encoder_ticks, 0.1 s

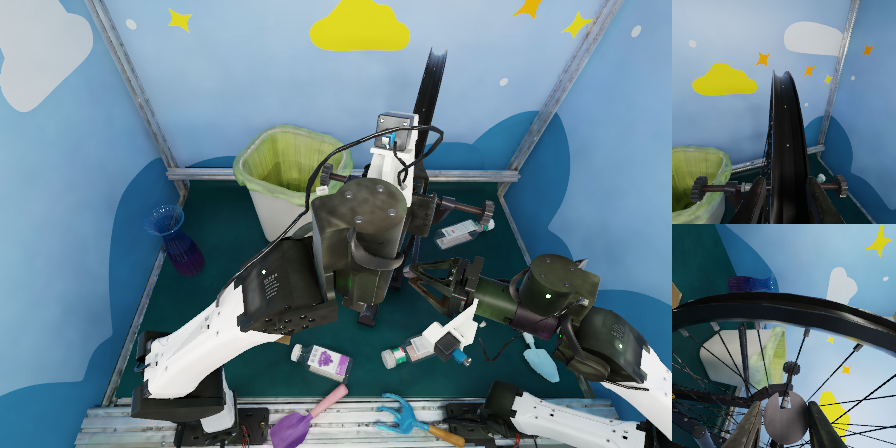R joints 54 47 70 -34 -8 -91, 157 -69 405, 49 85 -20, 12 17 98, 32. L joints -77 96 138 -39 -53 -5, 220 -22 591, 92 -40 2, -40 -91 12, 28. Camera -101 86 870, 61 -4 -79, -3 -100 3
2659,2581,2841,1664,1961,1013,32,1171,3140,3621,1603,1442,1994,28

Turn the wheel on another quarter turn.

2659,2581,2841,1664,1961,1013,27,1153,3085,3491,1710,1415,2015,26
